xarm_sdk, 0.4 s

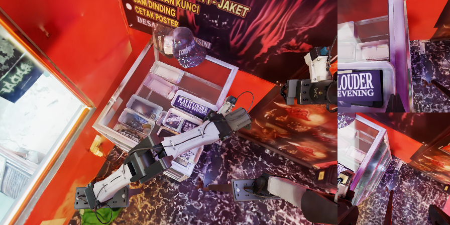R 278 -360 302, 47 -1 -88, -1 -100 1, 92. L 294 -162 43, 55 -10 -83, -49 -84 -22, 2. Camera 26 38 847, 35 -1 -94, -5 -100 -1
right.set_servo_cartesian([278.3, -359.8, 301.8, 179.5, -28.4, -0.3])
right.set_gripper_position(847)
left.set_servo_cartesian([294.1, -162.1, 43.1, -164.9, -31.1, -37.9])
left.set_gripper_position(16)

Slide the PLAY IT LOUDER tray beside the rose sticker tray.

right.set_servo_cartesian([278.3, -359.8, 301.9, 179.5, -28.4, -0.3])
right.set_gripper_position(850)
left.set_servo_cartesian([290.4, -165.5, 42.0, -164.2, -31.3, -37.9])
left.set_gripper_position(0)
